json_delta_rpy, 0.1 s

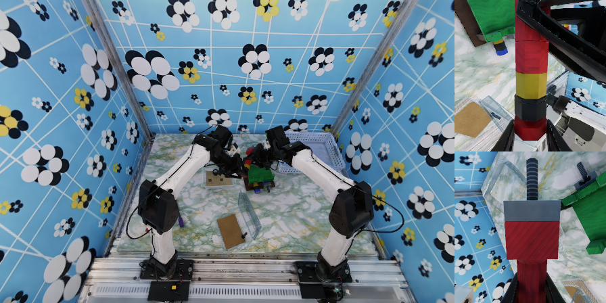R 398 -26 207, 33 62 -72, -33 -63 -70, 26. L 306 10 228, -9 -69 -72, -7 -72 70, 29. Camera -124 65 896, 64 1 -77, 1 -100 0

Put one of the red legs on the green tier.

{"right": {"grip": 0.00}, "left": {"position": {"x": 2.1, "y": -0.5, "z": -0.7}, "grip": 0.00}}
